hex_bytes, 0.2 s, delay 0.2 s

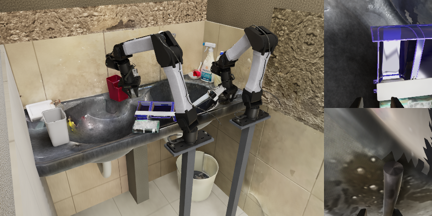R 387 648 1268, 27 96 11, -36 -1 93, 27. L -142 546 1112, 18 96 19, 98 -15 -14, 30. Camera 663, 0 49 87, 100 0 0

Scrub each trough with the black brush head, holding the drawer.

7F67DE6D481D7FD7FBB31800800800800800800ABA
